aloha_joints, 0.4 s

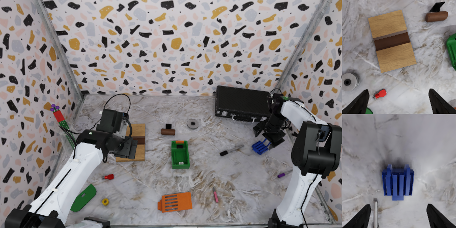R joints -8 117 93 -66 2 50, 384 -379 77, 1 -4 -100, -86 -50 1, 79. L joints -13 70 59 -48 -1 -1, 293 245 168, 51 -10 -86, -19 -98 0, 88. Camera -136 88 848, 66 -4 -75, -2 -100 3
[-0.220, 1.230, 1.026, -0.840, -0.017, -0.014, 0.89, -0.148, 2.044, 1.629, -1.144, 0.031, 0.865, 0.80]

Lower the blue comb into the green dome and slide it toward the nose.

[-0.220, 1.230, 1.026, -0.840, -0.017, -0.014, 0.89, -0.143, 2.039, 1.604, -1.122, 0.009, 0.878, 0.80]
